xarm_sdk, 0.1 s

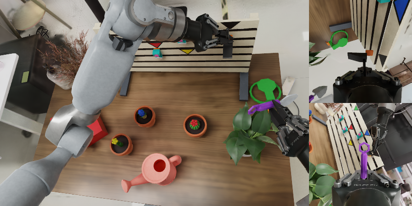R 384 -304 295, 87 41 -25, 41 -35 84, 16. L 575 -210 308, 25 -70 -67, 92 -4 39, 7. Camera 162 -186 857, 36 28 -89, 11 -96 -26
right.set_servo_cartesian([384.5, -304.5, 295.1, 106.8, -28.6, 107.2])
right.set_gripper_position(133)
left.set_servo_cartesian([574.8, -210.0, 307.5, 150.1, 39.1, 67.7])
left.set_gripper_position(56)

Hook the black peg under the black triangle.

right.set_servo_cartesian([384.5, -304.4, 295.2, 106.7, -28.6, 107.3])
right.set_gripper_position(0)
left.set_servo_cartesian([576.3, -213.0, 308.7, 150.3, 39.4, 68.0])
left.set_gripper_position(0)
